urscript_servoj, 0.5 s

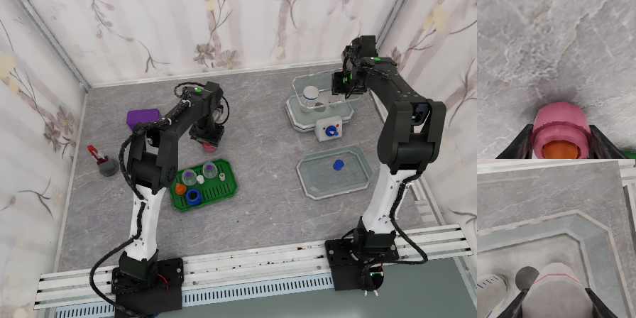R joints -4 117 97 -39 -1 0, 513 -361 126, 51 -5 -86, -10 -99 0, 52. L joints -28 136 110 -64 1 1, 413 106 21, 1 0 -100, -44 -90 0, 50. Camera -108 42 872, 46 -3 -89, -11 -99 -2
servoj([-0.0771, 2.0480, 1.6875, -0.6721, -0.0171, -0.0042]) # right
rq_move(118) # right
servoj([-0.4839, 2.3720, 1.9258, -1.1195, 0.0119, 0.0118]) # left
rq_move(124) # left

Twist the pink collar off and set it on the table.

servoj([-0.0766, 2.0521, 1.6677, -0.6381, -0.0155, 0.0054]) # right
rq_move(147) # right
servoj([-0.4844, 2.3720, 1.9256, -1.1193, 0.0107, 0.0118]) # left
rq_move(155) # left
